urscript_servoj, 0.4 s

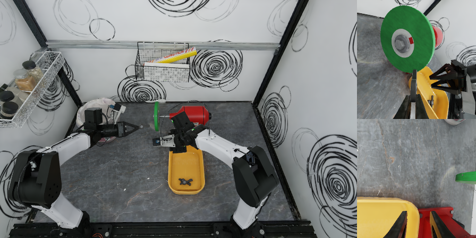R joints 34 98 72 -29 -12 -65, 342 -26 142, 34 47 -82, 89 11 43, 32. L joints -5 95 58 0 57 -14, 393 130 199, 37 -87 -32, -54 -48 69, 8. Camera -133 -55 883, 64 -1 -76, -1 -100 1
servoj([0.5907, 1.7152, 1.2537, -0.5130, -0.2049, -1.1276]) # right
rq_move(165) # right
servoj([-0.0838, 1.6622, 1.0159, 0.0015, 0.9870, -0.2405]) # left
rq_move(233) # left

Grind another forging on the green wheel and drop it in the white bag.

servoj([0.5768, 1.6567, 1.1920, -0.8171, -0.1772, -1.2189]) # right
rq_move(161) # right
servoj([-0.0227, 1.5641, 1.1036, -0.3762, 0.8649, -0.1699]) # left
rq_move(255) # left
